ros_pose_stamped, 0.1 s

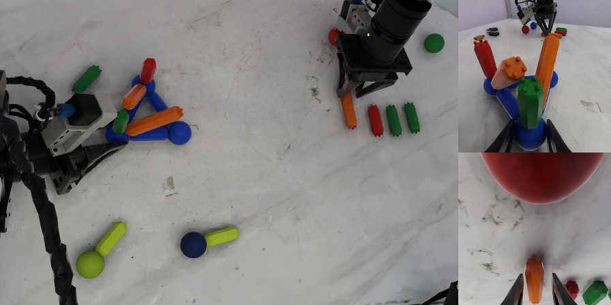R 375 -244 19, -21 -1 -98, 0 -100 1, 29. L 298 123 24, 34 -91 -24, -94 -35 1, 33. Camera 3 201 728, 34 -30 -89, -11 -95 27
right_pose: {position: {x: 0.3749, y: -0.2439, z: 0.0192}, orientation: {x: 0.995, y: 0.000, z: -0.103, w: 0.003}}
right_gripper: {position: 0.0294}
left_pose: {position: {x: 0.2976, y: 0.1229, z: 0.0244}, orientation: {x: 0.648, y: -0.449, z: 0.504, w: 0.354}}
left_gripper: {position: 0.0332}

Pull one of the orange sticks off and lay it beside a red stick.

right_pose: {position: {x: 0.3647, y: -0.2448, z: 0.0199}, orientation: {x: 0.992, y: 0.000, z: -0.128, w: 0.003}}
right_gripper: {position: 0.0296}
left_pose: {position: {x: 0.3013, y: 0.1259, z: 0.0236}, orientation: {x: 0.658, y: -0.440, z: 0.506, w: 0.343}}
left_gripper: {position: 0.0000}
